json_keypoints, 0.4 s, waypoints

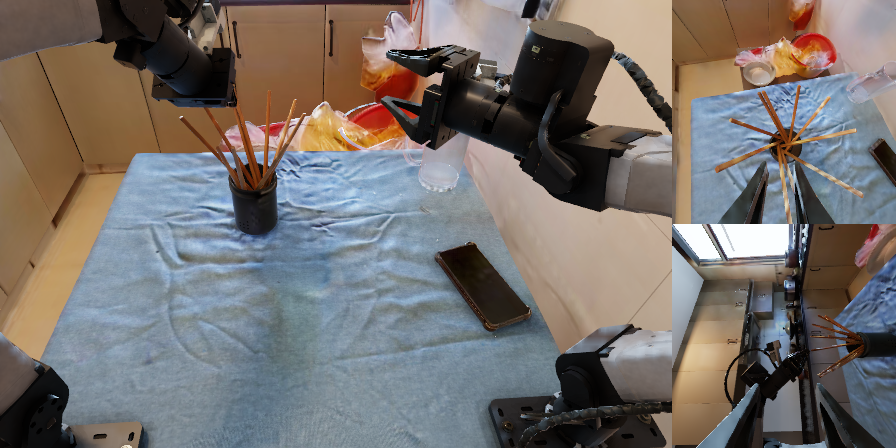R 305 -97 316, 71 70 -2, -2 0 -100, 56. L 385 127 247, 63 -26 -73, -25 -96 12, 27. Camera -195 26 544, 73 -9 -68, -8 -100 4
{"right": {"points": [219.9, -181.1, 317.7, 306.0, -96.7, 354.1, 304.6, -97.0, 277.7]}, "left": {"points": [309.6, 158.8, 335.2, 379.0, 104.9, 250.2, 390.9, 149.9, 244.3]}}

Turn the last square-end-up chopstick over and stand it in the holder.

{"right": {"points": [219.9, -181.1, 317.9, 306.1, -96.7, 354.2, 304.6, -96.9, 277.8]}, "left": {"points": [303.2, 259.3, 312.2, 383.0, 192.1, 248.2, 382.8, 232.9, 223.0]}}
